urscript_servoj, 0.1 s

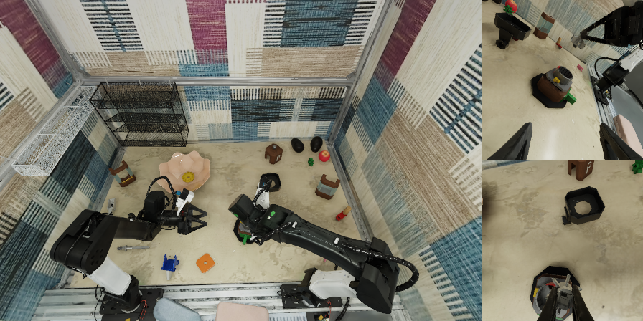R joints 55 71 56 -47 38 56, 252 -136 170, 71 -6 -71, -17 -98 -9, 15. L joints -17 94 26 40 71 -6, 244 69 106, 1 -99 -15, -83 -10 55, 67. Camera -132 -73 893, 64 -1 -77, -3 -100 -1
servoj([0.9537, 1.2362, 0.9759, -0.8178, 0.6656, 0.9833]) # right
rq_move(213) # right
servoj([-0.2892, 1.6479, 0.4526, 0.7009, 1.2405, -0.1084]) # left
rq_move(71) # left

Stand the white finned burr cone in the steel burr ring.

servoj([1.0671, 1.3828, 0.9878, -0.8332, 0.7080, 1.1268]) # right
rq_move(255) # right
